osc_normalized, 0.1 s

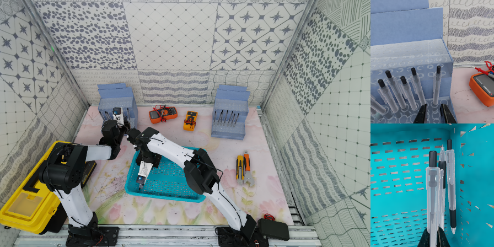R 274 102 66, -7 12 -99, 22 97 10, 8. L 523 257 141, 98 2 -22, 1 -100 -6, 17. Camera -115 -67 888, 63 0 -78, 0 -100 1

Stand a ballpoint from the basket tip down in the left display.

[-0.003, -0.001, 0.032, 0.005, -0.009, -0.008, 1.00, 0.000, 0.000, 0.000, 0.000, 0.000, 0.000, 0.63]
